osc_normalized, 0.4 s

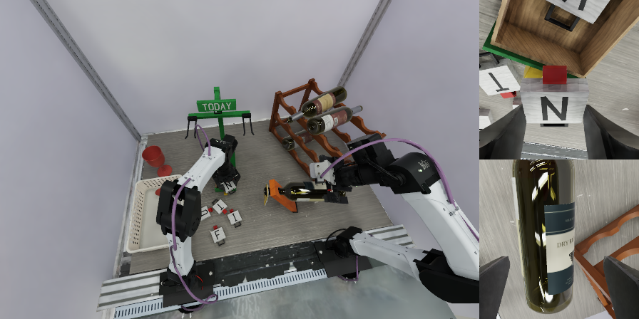R 186 -210 263, 32 47 -82, 95 -18 27, 87. L 315 103 84, 4 1 -100, 36 -93 1, 50. Camera -27 107 824, 53 -8 -84, -17 -99 -1

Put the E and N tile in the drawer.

[0.000, 0.000, 0.000, 0.000, 0.000, 0.000, -1.00, 0.155, 0.023, -0.015, 0.001, -0.018, -0.251, 0.04]
